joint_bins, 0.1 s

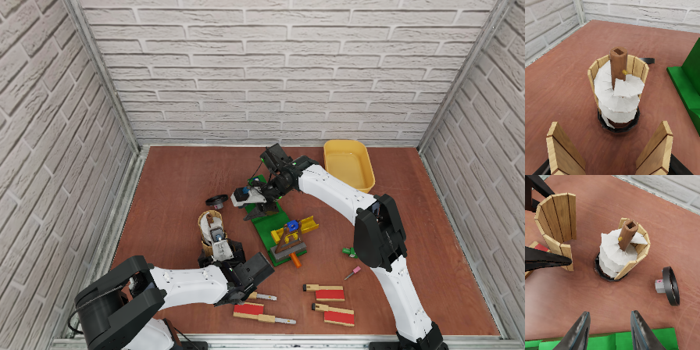R joints 38 135 121 -51 -42 -69, 358 118 134, -17 72 -68, 91 38 16, 40. L joints -55 83 32 -21 -63 -67, 258 196 96, 81 40 -43, 42 -91 -5, 71. Camera -131 70 901, 63 0 -77, 0 -100 0

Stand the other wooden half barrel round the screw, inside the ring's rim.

128 128 128 128 128 128 114 129 133 128 133 126 130 82
